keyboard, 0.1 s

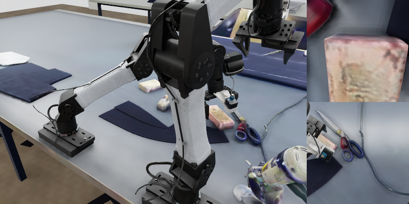R 284 209 603, 31 87 38, 78 -1 -63, 95. L 245 502 795, 19 98 -11, -94 15 -29, 94. Camera 535, 0 50 87, 100 0 0

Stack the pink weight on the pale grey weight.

L> d1 f1
